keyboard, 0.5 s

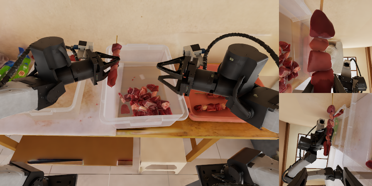R 69 301 306, -92 11 37, 18 97 16, 60. L -74 329 381, 83 16 53, 22 -97 -5, 26. Camera 570, 1 79 61, 100 -2 0

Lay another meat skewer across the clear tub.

R> d55 f9 w6 i10 l17 L> a48 f9 w16 i10 e6 j16 x26
